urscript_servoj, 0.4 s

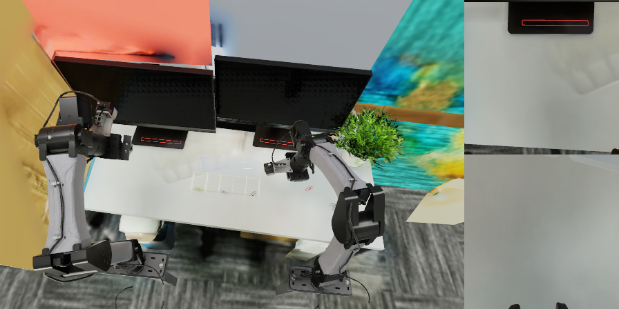R joints 16 103 82 -63 -4 -85, 338 -200 93, 6 10 -99, 98 19 8, 25. L joints 13 76 99 -84 6 12, 274 359 305, 48 2 -88, 0 -100 -2, 91. Camera -107 -3 966, 51 2 -86, 8 -100 2
servoj([0.2709, 1.8048, 1.4311, -1.0973, -0.0667, -1.4922]) # right
rq_move(185) # right
servoj([0.2308, 1.3271, 1.7261, -1.4626, 0.1052, 0.2091]) # left
rq_move(2) # left

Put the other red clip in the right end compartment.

servoj([0.1205, 1.7907, 1.3428, -1.0815, -0.0129, -1.7438]) # right
rq_move(183) # right
rq_move(1) # left
